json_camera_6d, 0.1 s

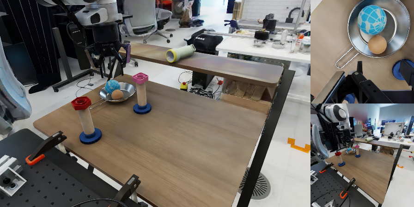R -145 -100 687, 4 85 52, 98 -14 16, 60. Camera 401, -4 -84 -55
{"arm": {"position": [-0.145, -0.100, 0.687], "rotation": [-0.213, -0.506, 0.836, 0.976, -0.143, 0.162], "gripper": 0.060}}

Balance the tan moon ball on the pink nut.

{"arm": {"position": [-0.142, -0.089, 0.706], "rotation": [-0.162, -0.525, 0.836, 0.986, -0.125, 0.112], "gripper": 0.060}}
